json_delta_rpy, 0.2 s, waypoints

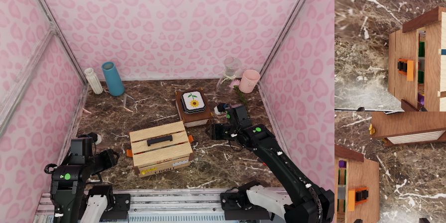R 252 -167 196, 46 40 -79, 20 -92 -35, 50. L 134 256 201, 50 -27 -82, 21 -89 41, 50. Camera -136 20 940, 55 1 -83, -1 -100 -2

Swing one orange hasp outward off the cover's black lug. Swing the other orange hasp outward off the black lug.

{"right": {"position": {"x": -16.1, "y": 9.1, "z": 6.5}, "rotation": {"roll": 2.1, "pitch": 4.0, "yaw": 1.6}}, "left": {"position": {"x": -3.0, "y": -1.8, "z": 4.9}, "rotation": {"roll": -0.6, "pitch": -0.5, "yaw": -0.3}}}
